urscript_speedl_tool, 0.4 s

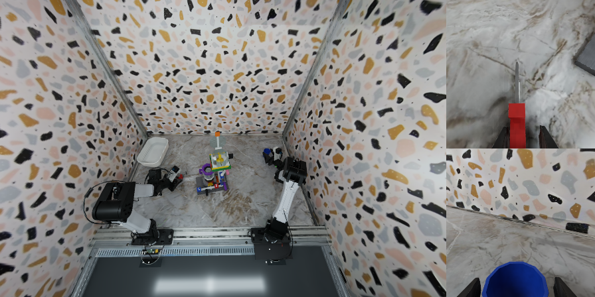R 333 842 664, -47 0 88, 88 1 47, 66. L -281 874 457, 49 65 59, 77 0 -64, 29. Camera 898, 1 77 64, 100 -1 0

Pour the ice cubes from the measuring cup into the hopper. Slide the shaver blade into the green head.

speedl(in_tool([0.001, 0.000, 0.000, 0.00, 0.00, 0.00]), a=5) # right
rq_move(73) # right
speedl(in_tool([0.000, 0.000, 0.001, 0.00, 0.00, 0.00]), a=5) # left
rq_move(173) # left
